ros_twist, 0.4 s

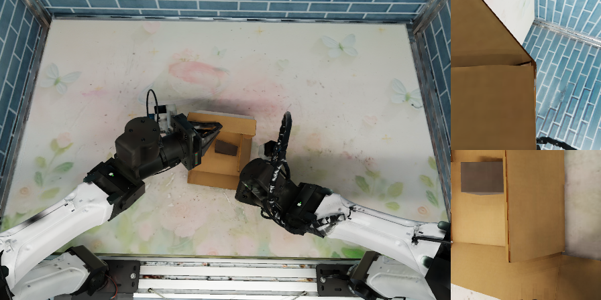R 214 -35 55, 42 40 -81, -11 -87 -49, 4. L 294 31 200, 56 -78 -30, 41 -5 91, 2. Camera 0 9 839, 36 0 -93, 2 -100 0

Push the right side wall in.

right_twist: {linear: {x: 0.074, y: 0.007, z: 0.011}, angular: {x: 0.07, y: -0.12, z: -0.07}}
right_gripper: {position: 0.039}
left_twist: {linear: {x: 0.000, y: 0.000, z: 0.000}, angular: {x: 0.00, y: 0.00, z: 0.00}}
left_gripper: {position: 0.000}
